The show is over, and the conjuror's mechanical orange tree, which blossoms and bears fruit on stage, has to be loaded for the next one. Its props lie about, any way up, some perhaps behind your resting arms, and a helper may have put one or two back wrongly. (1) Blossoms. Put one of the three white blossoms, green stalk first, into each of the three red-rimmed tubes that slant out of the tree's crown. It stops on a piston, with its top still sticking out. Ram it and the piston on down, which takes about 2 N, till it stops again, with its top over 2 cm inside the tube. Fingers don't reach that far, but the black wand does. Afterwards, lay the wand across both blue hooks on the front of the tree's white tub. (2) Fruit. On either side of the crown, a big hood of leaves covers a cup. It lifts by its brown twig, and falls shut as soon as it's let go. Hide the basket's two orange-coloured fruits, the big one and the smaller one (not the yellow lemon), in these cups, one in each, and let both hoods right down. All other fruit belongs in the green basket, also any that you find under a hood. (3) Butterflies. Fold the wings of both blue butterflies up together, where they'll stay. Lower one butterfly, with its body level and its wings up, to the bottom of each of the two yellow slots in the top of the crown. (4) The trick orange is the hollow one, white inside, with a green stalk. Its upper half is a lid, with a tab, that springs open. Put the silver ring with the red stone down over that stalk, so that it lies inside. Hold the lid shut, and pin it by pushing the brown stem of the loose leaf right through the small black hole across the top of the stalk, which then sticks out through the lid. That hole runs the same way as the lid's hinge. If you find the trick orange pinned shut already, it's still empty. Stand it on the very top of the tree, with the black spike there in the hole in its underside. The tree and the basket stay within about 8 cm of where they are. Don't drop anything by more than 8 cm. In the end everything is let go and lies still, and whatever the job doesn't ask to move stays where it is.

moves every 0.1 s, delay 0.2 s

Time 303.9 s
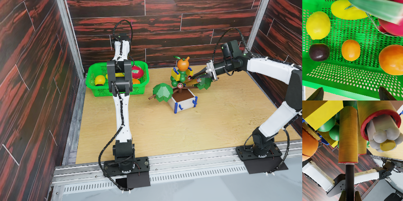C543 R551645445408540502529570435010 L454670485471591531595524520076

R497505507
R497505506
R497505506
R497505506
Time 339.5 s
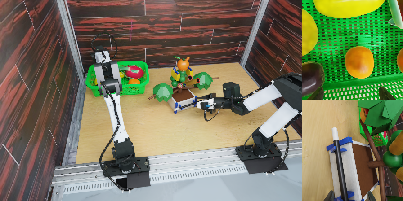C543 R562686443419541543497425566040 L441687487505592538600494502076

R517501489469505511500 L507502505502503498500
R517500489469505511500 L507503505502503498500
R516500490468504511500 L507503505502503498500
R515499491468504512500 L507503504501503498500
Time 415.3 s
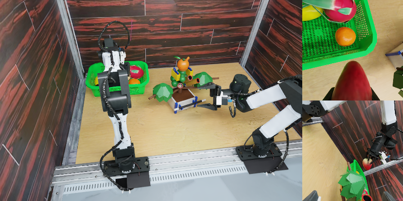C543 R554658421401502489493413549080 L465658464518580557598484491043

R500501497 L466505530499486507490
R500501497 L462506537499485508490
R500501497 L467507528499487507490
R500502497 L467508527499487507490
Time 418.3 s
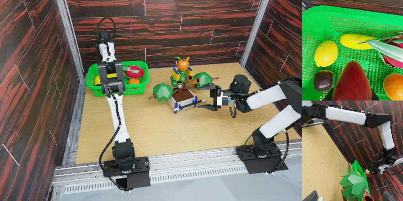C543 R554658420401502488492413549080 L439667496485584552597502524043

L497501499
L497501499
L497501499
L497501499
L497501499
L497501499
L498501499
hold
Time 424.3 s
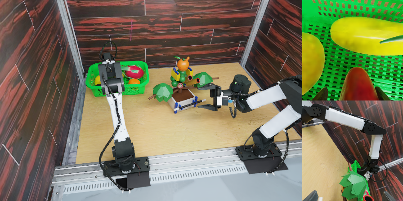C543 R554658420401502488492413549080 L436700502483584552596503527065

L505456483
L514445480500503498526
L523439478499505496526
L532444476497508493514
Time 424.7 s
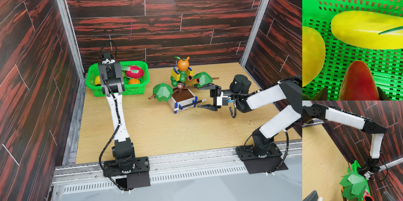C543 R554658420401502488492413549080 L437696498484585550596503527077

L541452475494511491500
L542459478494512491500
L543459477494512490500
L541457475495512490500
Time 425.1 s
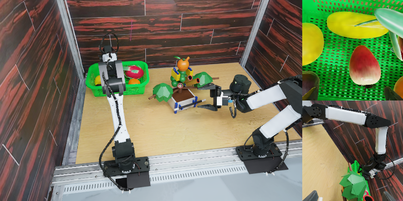C543 R554658420401502488492413549080 L445686494492588546598498521090

L539456476495512490500
L530459480498509493500
L527462482498509493500
L525467481498508494500
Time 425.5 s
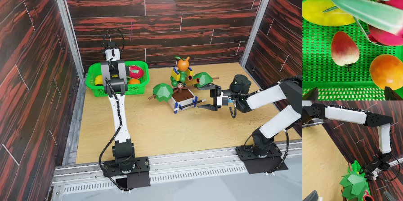C543 R554658420401502488492413549080 L455681490503591541599492513090

L523467483499508494500
L522469484499507495500
L520468485500507495500
L518467487501506495500
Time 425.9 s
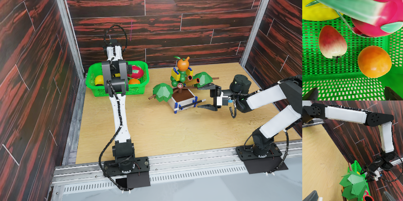C543 R554658420401502488492413549080 L460678487508593537599488509090

L516468487501506496500
L516469487501506496500
L516469488501506496500
L515471489501505496500
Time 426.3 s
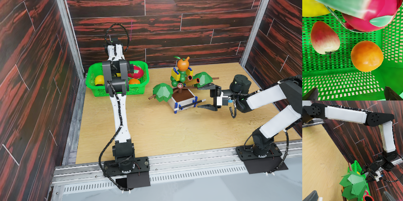C543 R554658420401502488492413549080 L462676486511593535599486507090

L513473490502504497500
L511476490502504497500
L509478490501504497500
L508478490502503497500
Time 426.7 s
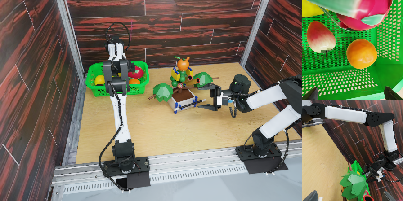C543 R554658420401502488492413549080 L464674485513593535599485505090

L508478491502503498500
L507478492502503498500
L507478491502503498500
L508478492502503498500
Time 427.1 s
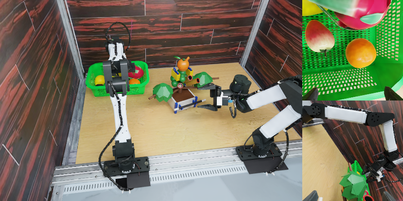C543 R554658420401502488492413549080 L464674485513593534599484505090

L508478492502503498500
L507478492502503498500
L507478492502503498500
L507478492502503498500
L507478492502503498500
L500500500500500500500
L500500500
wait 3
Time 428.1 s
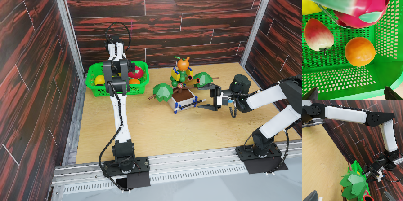C543 R554658420401502488492413549080 L465674485514593534599484505090

L500500500
hold
hold
hold
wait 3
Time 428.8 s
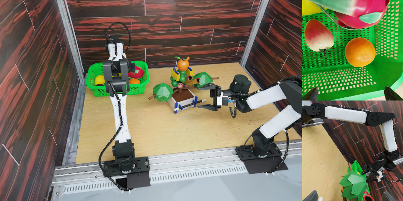C543 R554658420401502488492413549080 L465674485514593534599484505090

L500498500
L499497500
L499497500
L499498500
L499498500
L500498500
L499498500
L500498499
L500498499
L503487497501501499500
L506477495503503498500
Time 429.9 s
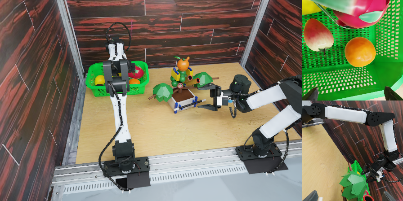C543 R554658420401502488492413549080 L465675484514593534599484504090

L505477495503503498500
L505480496503502498500
L504487498502502498500
L504493498
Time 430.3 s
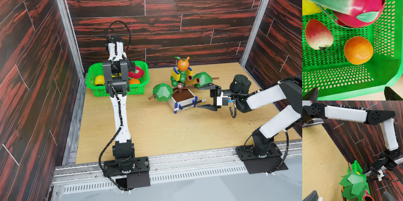C543 R554658420401502488492413549080 L465670483514592536599484504090

L504496498
L504496498
L504496498
L504496498
L504496498
L504496498
L504496498
L504496498
L503496499
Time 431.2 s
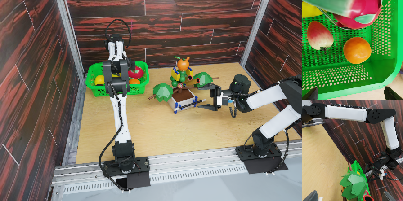C543 R554658420401502488492413549080 L465670483514592536599484504090

L502496500
L501496500
L501497500
L501497500
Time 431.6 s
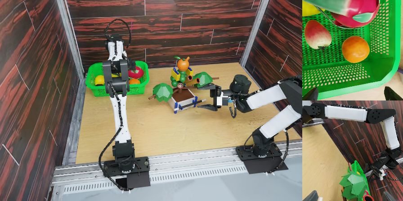C543 R554658420401502488492413549080 L466669483515592536598482503090

L501497500
L501497500
L500497501
L500498501
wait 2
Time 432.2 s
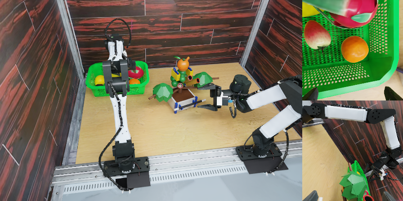C543 R554658420401502488492413549080 L466668483516592536598482502090

hold
L507513503501496504500
L515525507502491508500
L515527508502490509500
L512530516504487510500
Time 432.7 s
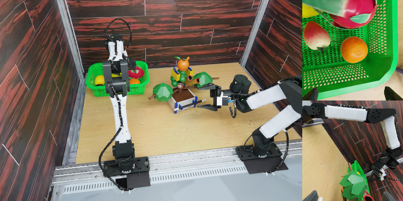C543 R554658420401502488492413549080 L469671482514592535599484503090

L505531522506485511500
L497525518506486510500
L493527518505488507500
L491531520504491505500
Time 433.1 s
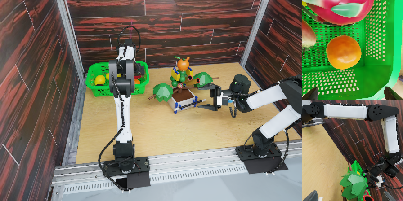C543 R554658420401502488492413549080 L476680485505593537599491509090

L491537520502493504500
L492543518500494504500
L493545514498495503500
L494542511498496503500
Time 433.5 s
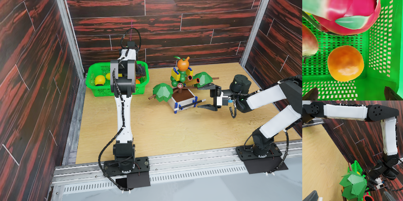C543 R554658420401502488492413549080 L476683490501591542599493512090

L494537509498496502500
L494534508498496502500
L494532506498496502500
L495532505497496502500
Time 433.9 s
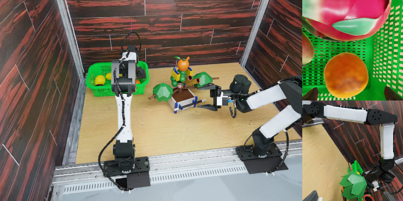C543 R554658420401502488492413549080 L476689492500591542599493513090

L494531505498496502500
L494533505497496502500
L494533505497497503500
L495532504497497503500
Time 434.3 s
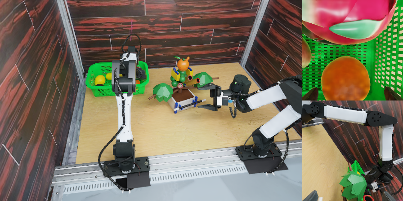C543 R554658420401502488492413549080 L476691493500590543599493513090

L495527503497497503500
L495523503498496502500
L495522502498496502500
L495522502498497502500
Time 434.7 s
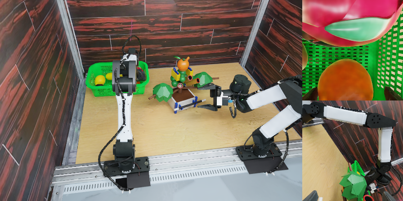C543 R554658420401502488492413549080 L475694494500591542599494513090

L495522502498497502500
L495522501498497502500
L495522501498497502500
L495522501497497502500
L495523500497497502500
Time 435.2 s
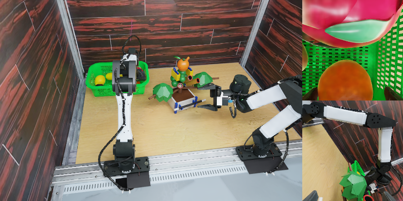C543 R554658420401502488492413549080 L475693494500591543599493513090

L495523500497497502500
L495523500497497502500
L495523500497497502500
L495523500497497502500
L495521499497497502500
L496517497497498502500
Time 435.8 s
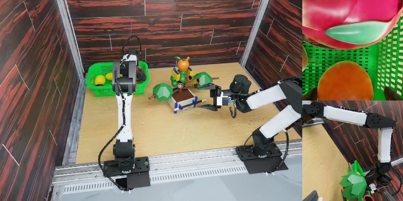C543 R554658420401502488492413549080 L475695495499590543599494515090

L498514495496499501500
L499512494496499501500
L500509494497500501500
L500507494
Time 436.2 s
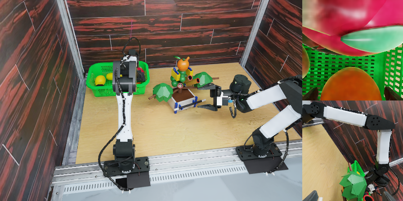C543 R554658420401502488492413549080 L474697496498590542598495517090

L500505495
L501504496
L501503497
L501503497
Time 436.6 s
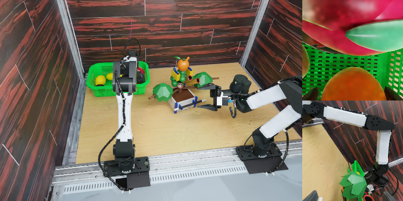C543 R554658420401502488492413549080 L474698495497591541598496517090

L501503497
L501503497
L501503497
L501503497
L501503497
L501503497
L501503497
L501503497
L501502498
L502501498
L502501498
L502501498
L501501498
L502500499
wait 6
L501500499499500499465
L501500499499500499465
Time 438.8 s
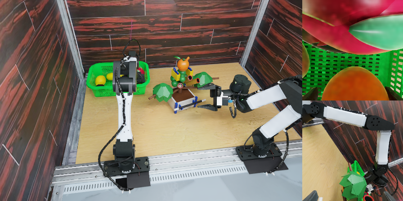C543 R554658420401502488492413549080 L474699495497591541598496517090

L500499500500500499480
L499499500500500499485
L499499500500500499486
L499500500500500500486
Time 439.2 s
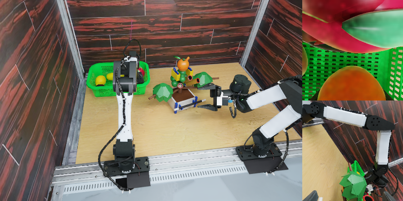C543 R554658420401502488492413549080 L475699494497591540599496516070

L499500500
L499499500
L499499500
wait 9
L499489498
L499479496
L499470495
L500460496
L500441498504500500490
L500425498505500500490
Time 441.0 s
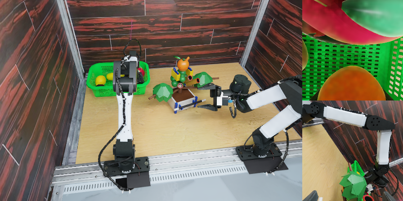C543 R554658420401502488492413549080 L475698492497593536599497516070

L500412497506500500490
L500428496506500500490
L500433490504500500490
L500457488
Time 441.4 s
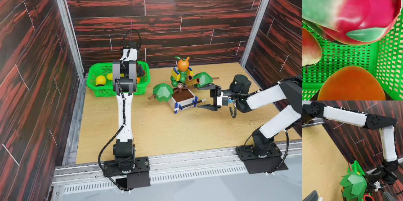C543 R554658420401502488492413549080 L475680493497592539599497516070

L500468492
L500481494
L499484497
L500483500504500500490
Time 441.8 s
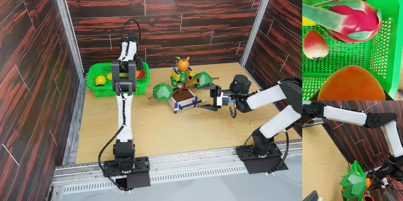C543 R554658420401502488492413549080 L475673490497593537599497516070

L500482502505500500490
L500482503505500500490
L500482503505500500490
L500482503506500500490
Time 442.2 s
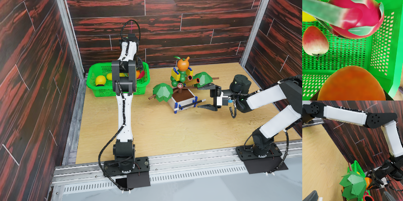C543 R554658420401502488492413549080 L475673490497593536599497516070

L500482504506500500490
L500482504506500500490
L500482504506500500490
L500482504506500500490
R499503500495500497512 L501471494506500499490
R497507500489501494512 L503461484506500499490
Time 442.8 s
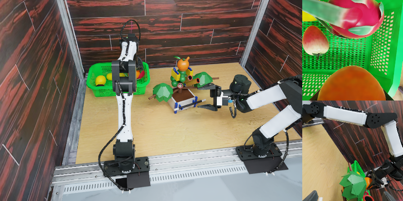C543 R554658420401502488492413549080 L475673490497593536599497516070

R497508500487501493506 L504458478505500499490
R496508501485501493500 L508462469504501497490
R496508503484502493500 L511473464502501494490
R495508503483502492500 L515480459501502492490
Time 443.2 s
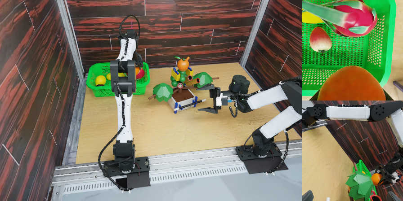C543 R554661419401506487487419557091 L475662485497591542599496516070

R496505503488502494500 L513485473502501494490
R496504503488502494500 L514483475503501493490
R496504503487502494500 L516483474504501492490
R495505503485502493500 L518483467504502490490
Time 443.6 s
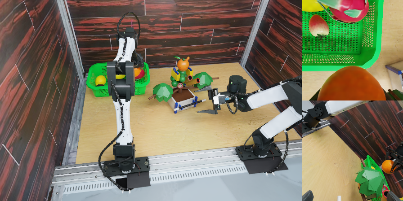C543 R553664419401511487483428568091 L478656473503591541599491513070

R496503503488502494500 L515483477505501492490
R497504502487502494500 L517482478506501491490
R497505502486502493500 L520487476505502490490
R496506502485502493500 L524490468504502488490
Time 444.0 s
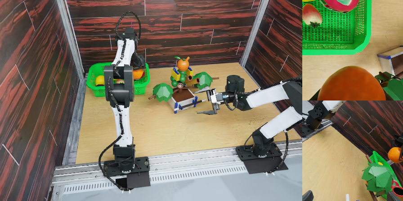C543 R552667420402516487480438576091 L482651463510589543598484511070

R496503502489502495500 L519489478504501490490
R497501502492501497500 L521489480506501489490
R498500502495501498500 L525494478506502488490
R498499502497501499500 L529499470504503486490
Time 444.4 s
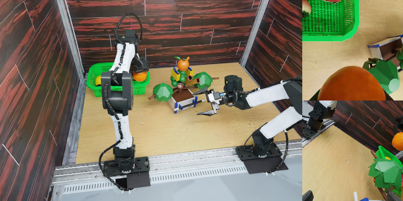C543 R552668419403520486478448583091 L487648453519587545597475508070

R498498503 L524494481505502489490
R498497502 L524493484506502488490
R498497502 L528498483506502487490
R498497502 L533504475505503485490
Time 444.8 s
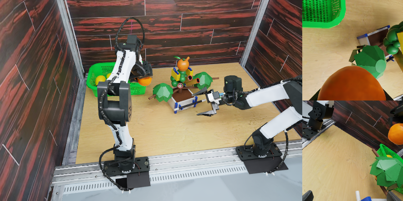C543 R552669419403520487478450584091 L494648444528584547594466504070

R498497502 L526499483505502488490
R498497502 L526496486506501487490
R498497502 L528498486507501486490
R498497502 L534504478506502484490
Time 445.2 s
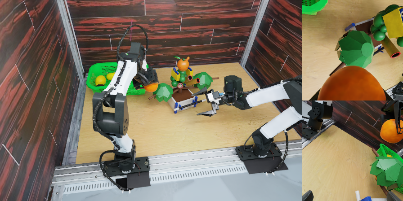C543 R552669419403520487478450584091 L502650435538579548590457499070

L527500485505502487490
L527500491506501486490
L531505493506501486490
L536513487506502484490
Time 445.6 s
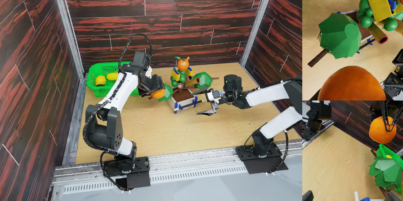C543 R551668420403520487478450584091 L510652426548573549585448495070

L528505493506501487490
L527504500507499486490
L529507504508499486490
L532516501507500486490
